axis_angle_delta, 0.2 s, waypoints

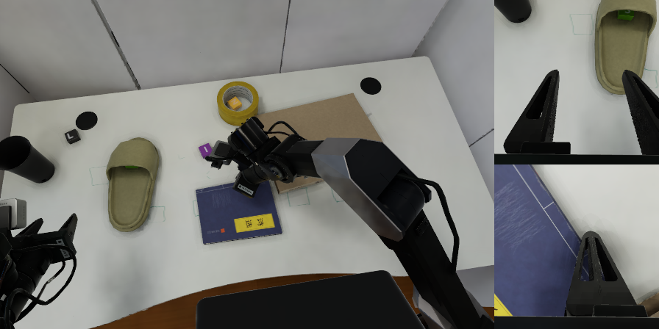R 386 0 22, 22 38 -90, 86 -51 0, 0. L 288 346 189, 76 0 -65, 0 -100 0, 59. Camera 109 23 770, 38 -6 -92, -15 -99 0

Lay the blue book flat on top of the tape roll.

right position: -0.8 -0.1 -0.1; rotation: -0.56 0.83 -0.03 1.2
left position: 0.0 0.0 0.0; gripper: 6.0
